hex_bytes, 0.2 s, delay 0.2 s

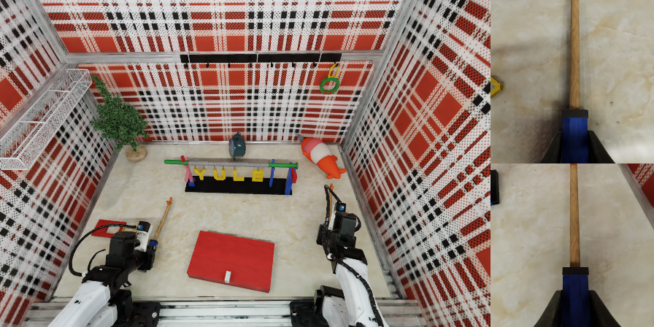R 304 808 371, 17 74 64, 97 0 -26, 24. L -342 860 325, 8 78 62, 99 3 -17, 24. Camera 882, 0 76 65, 100 0 0

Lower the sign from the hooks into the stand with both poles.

7767FE86C7F27EE802FFF8038027FB800800800FFF
